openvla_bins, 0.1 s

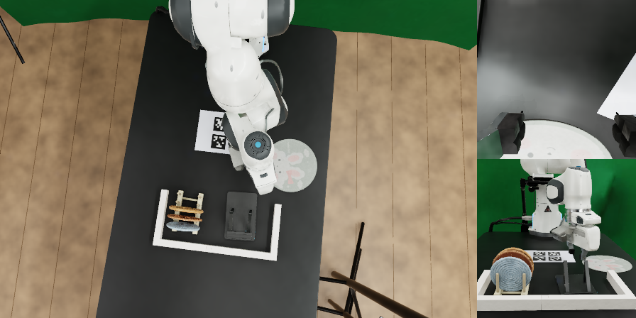R 56 19 1212, 1 18 98, -28 -94 18, 60. Camera 1242, 0 -17 -99

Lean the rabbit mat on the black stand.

128 128 130 128 128 128 191
